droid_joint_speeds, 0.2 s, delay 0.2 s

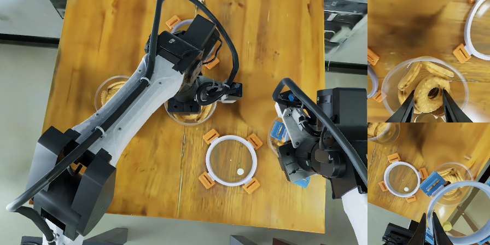R joints 3 77 63 -65 -4 -21, 260 -202 143, 20 9 -98, 41 -91 0, 8. L joints -29 125 103 -64 9 60, 374 -2 61, -1 -16 -99, -100 -2 1, 41. Camera 155 2 782, 23 1 -97, 7 -100 1

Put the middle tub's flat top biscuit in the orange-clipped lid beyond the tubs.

[0.00, 0.00, 0.00, 0.00, 0.00, 0.00, 1.00, 0.00, -0.01, -0.01, 0.01, 0.00, 0.00, 0.66]
